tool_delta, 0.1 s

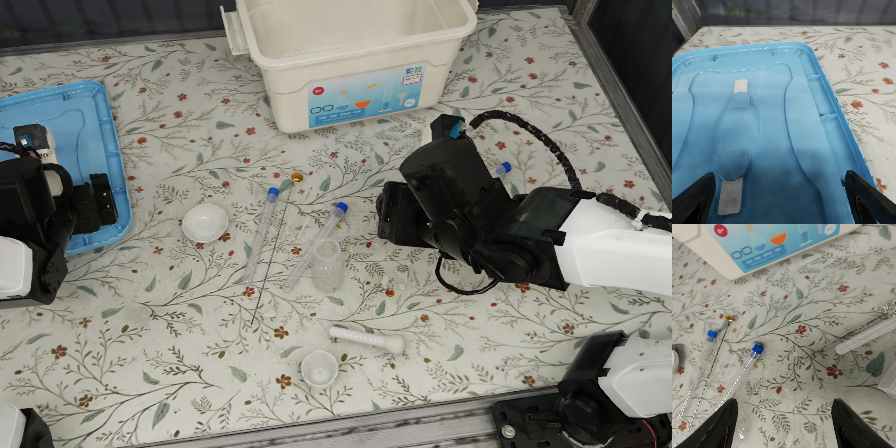R 93 605 423, -28 68 68, 95 30 9, 63. L -380 664 496, -23 47 85, 97 6 23, 91. Camera 711, 0 84 55, 100 0 0

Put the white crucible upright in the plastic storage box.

R458474456490490497499
